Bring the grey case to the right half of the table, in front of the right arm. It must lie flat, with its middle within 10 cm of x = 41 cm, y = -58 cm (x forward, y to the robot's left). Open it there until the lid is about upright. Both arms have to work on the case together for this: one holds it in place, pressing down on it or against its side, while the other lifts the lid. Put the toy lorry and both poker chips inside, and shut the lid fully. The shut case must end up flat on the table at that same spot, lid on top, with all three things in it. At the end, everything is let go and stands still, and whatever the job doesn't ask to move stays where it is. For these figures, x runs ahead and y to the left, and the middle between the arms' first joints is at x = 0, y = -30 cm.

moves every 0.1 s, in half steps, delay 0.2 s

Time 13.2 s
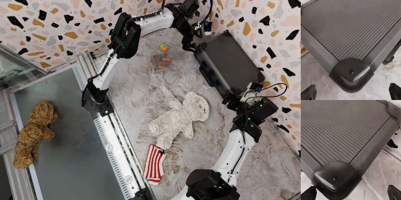C575 R602665300529565570593498463094 L557661369575563478468504405094

R490518517 L489548486498510514500
R490514511 L487546485494508513500
R490510511 L490546484494506513500
R493510510 L488546483491506514500
R493510510 L488546483491506514500
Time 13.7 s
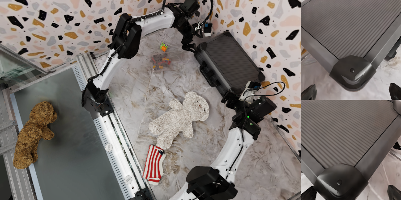C575 R602666301528566570593499464094 L557662370574564478466508406094

R493510510 L489542486492504512500
R493508510 L492528489494502508500
R494502508 L495510493
R497494505 L498500495
R501492503
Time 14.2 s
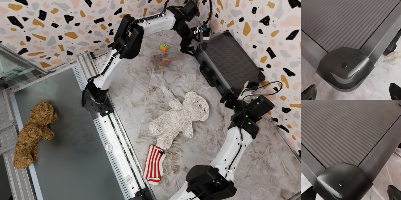C575 R601669302527566570594499465094 L556667368569567475464503407094

R502492501
hold
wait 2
R500500504 L506500501496500498500
R499498511503502499500 L514500502495500496500
R497502516505502498500 L526500506494500495500
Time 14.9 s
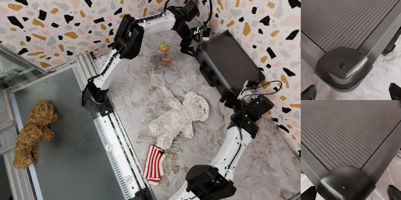C575 R601668303527565571594499465094 L556668368569568475463503407094

R492512516 L538498509495502493500
R490516522 L541496498495502493500
R488522521504500502500 L539494483493502497500
R471522528503494504500 L529492458488506497500
R455516534504488506500 L526490446487512496500
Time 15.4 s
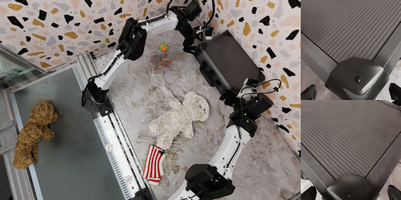C575 R600667307527562573594499466094 L562668369571566474462504407094

R450514525500486509500 L523490429484514497500
R445516518497484510500 L528488405481520498500
R455520496489486513500 L536486388483520499500
R463524476482488514500 L543484374486522498500
R474516457481490513500 L549484351487524496500
